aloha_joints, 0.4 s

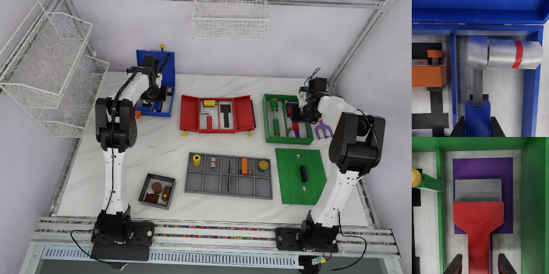R joints -5 122 88 -33 -2 -4, 486 -347 35, 37 0 -93, -2 -100 -1, 34. L joints -4 139 119 -50 0 -3, 552 260 39, 33 -4 -94, -4 -100 3, 22. Camera -110 45 853, 51 0 -86, 3 -100 2
[-0.073, 2.430, 2.078, -0.878, 0.008, -0.055, 0.23, -0.095, 2.124, 1.529, -0.584, -0.029, -0.070, 0.36]

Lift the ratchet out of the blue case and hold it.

[-0.073, 2.460, 2.094, -0.888, 0.008, -0.055, 0.00, -0.088, 2.160, 1.545, -0.579, -0.025, -0.065, 0.37]
